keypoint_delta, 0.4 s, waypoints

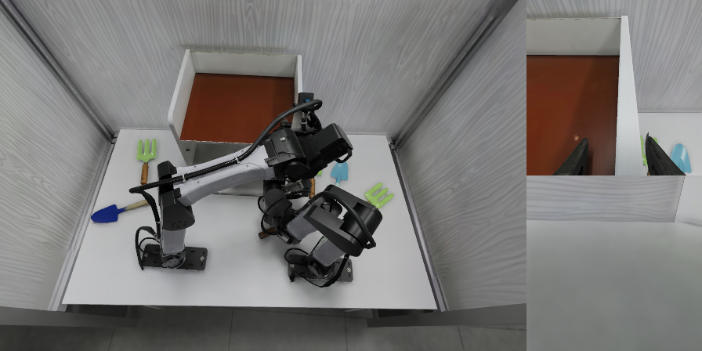R 50 745 463, 3 2 100, 2 100 -2, 49. L 96 548 466, 0 34 94, 100 2 -1, 48. Camera 904, 2 87 49, 100 -2 0

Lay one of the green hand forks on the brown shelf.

R478498436499495499501504500 L487436477506458511497459511
